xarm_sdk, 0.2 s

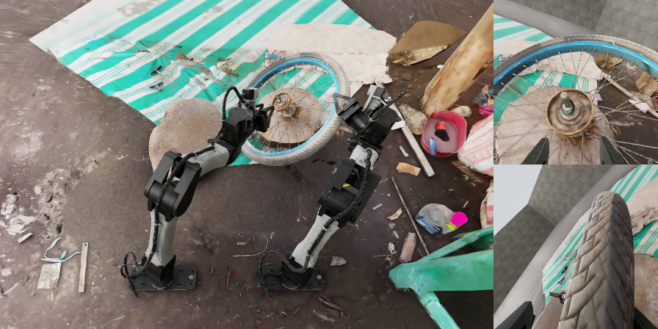R 520 -370 274, 89 46 -1, 29 -59 -75, 70. L 519 -127 232, 80 -60 -10, -53 -77 36, 41. Camera -146 -44 981, 50 -2 -86, 0 -100 2
right.set_servo_cartesian([519.8, -370.1, 273.8, -91.1, -41.5, -62.1])
right.set_gripper_position(637)
left.set_servo_cartesian([519.4, -127.1, 232.0, 105.3, -68.4, 38.9])
left.set_gripper_position(372)

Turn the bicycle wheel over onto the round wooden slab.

right.set_servo_cartesian([516.5, -379.2, 258.8, -93.9, -38.4, -62.2])
right.set_gripper_position(848)
left.set_servo_cartesian([485.7, -103.5, 263.0, 103.5, -68.4, 39.1])
left.set_gripper_position(377)
